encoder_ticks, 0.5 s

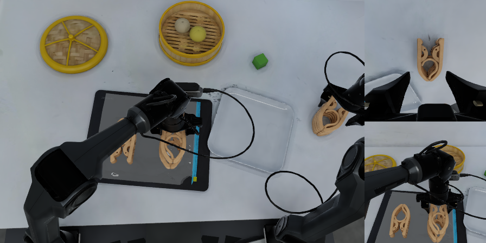R joints -29 104 -84 2 71 12, 328 -466 82, -2 3 -100, -64 -76 -1, 85. L joints -49 112 -93 1 71 -44, 279 -2 83, 0 -5 -100, 5 100 -5, 63. Camera 3 26 901, 34 -6 -94, -3 -100 5
1715,3235,1093,2070,2851,2190,85,1496,3327,990,2057,2861,1543,63

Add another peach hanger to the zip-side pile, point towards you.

1714,3240,1114,2058,2815,2195,86,1491,3354,978,2074,2882,1532,58
